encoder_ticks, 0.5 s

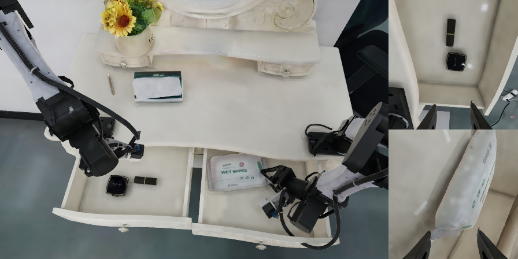R joints 149 122 27 -3 50 6, -88 -200 67, 46 61 -64, 34 55 76, 54. L joints -137 74 46 -63 0 -51, -136 270 227, 1 0 -100, -100 -9 -1, 39. Camera -384 0 908, 47 6 -88, 9 -100 -1
3745,3437,2361,2015,2617,2122,54,494,2887,2576,1326,2048,1462,39

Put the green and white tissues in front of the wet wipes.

3776,3085,2436,1617,2489,2122,55,494,2887,2576,1326,2048,1462,40
